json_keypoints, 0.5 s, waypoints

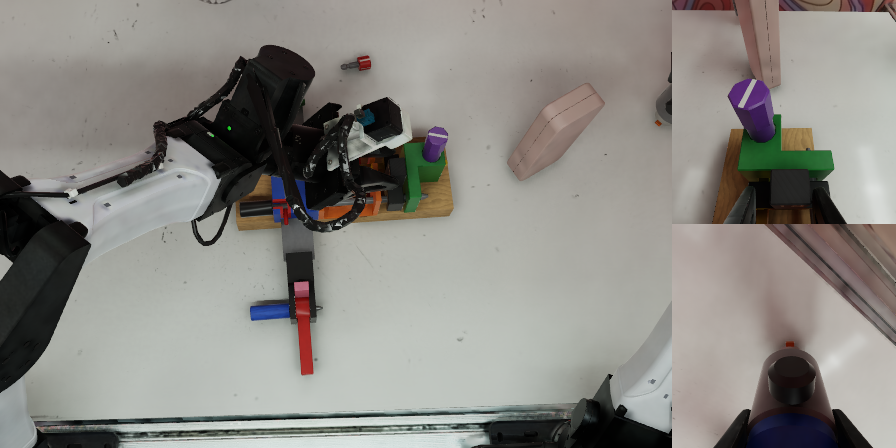R 415 -476 80, -1 1 -100, -76 -65 0, 50. L 309 -93 94, 4 -87 -50, -100 -5 0, 33. Camera 0 0 854, 31 -5 -95, -3 -100 4
{"right": {"points": [415.5, -477.0, 200.0, 441.2, -453.4, 80.1, 388.5, -498.9, 80.0]}, "left": {"points": [304.4, 10.5, 154.1, 282.7, -94.7, 94.4, 336.1, -92.0, 94.1]}}

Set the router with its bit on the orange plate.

{"right": {"points": [415.6, -476.9, 200.1, 424.9, -467.3, 80.1, 404.6, -484.8, 80.1]}, "left": {"points": [318.9, 38.3, 182.4, 293.8, -57.0, 109.6, 343.4, -55.4, 107.4]}}
